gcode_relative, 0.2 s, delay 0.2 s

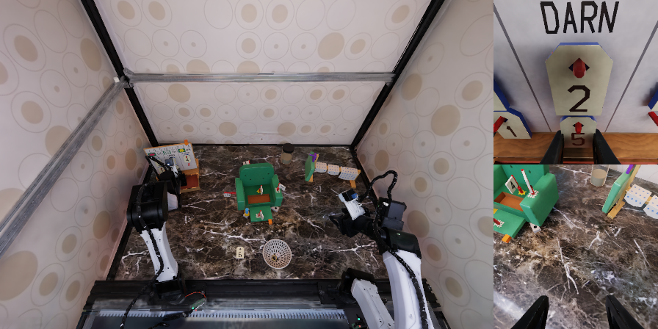R 222 -281 178, 66 34 -67, 47 -88 1, 55. L 510 403 66, 93 19 -30, 20 -98 0, 29. Camera -123 63 884, 64 -1 -77, -1 -100 1

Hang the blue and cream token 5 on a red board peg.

T1 G91 G1 X0.0 Y0.0 Z0.0 A0.0 B0.0 C0.0 S55.0
T2 G91 G1 X0.3 Y0.1 Z-0.1 A0.0 B0.0 C0.0 S41.8
